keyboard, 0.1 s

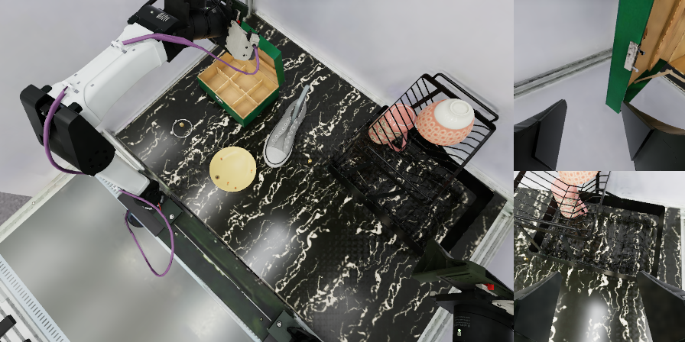R 332 417 -48, 47 34 81, 86 2 -51, 84. L -68 486 535, 58 53 62, -35 85 -39, 59. Camera 763, 0 97 24, 100 0 0

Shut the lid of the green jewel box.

L> d2 w2 k2 j2
